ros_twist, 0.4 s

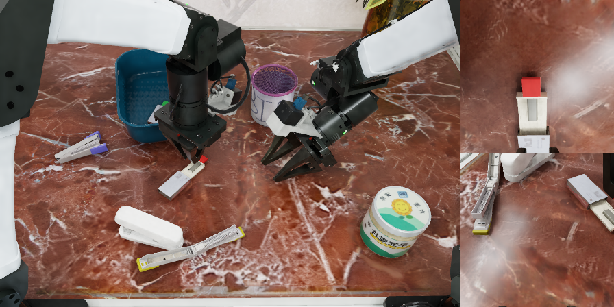R 249 -68 49, -36 77 -53, 91 42 -1, 38. L 274 74 53, -2 1 -100, -65 -76 0, 15. Camera -164 24 571, 65 -2 -76, -1 -100 2

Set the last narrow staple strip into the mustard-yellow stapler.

right_twist: {linear: {x: 0.000, y: 0.000, z: 0.000}, angular: {x: 0.00, y: 0.00, z: 0.00}}
right_gripper: {position: 0.038}
left_twist: {linear: {x: 0.019, y: -0.003, z: -0.046}, angular: {x: 0.03, y: 0.01, z: 0.01}}
left_gripper: {position: 0.014}
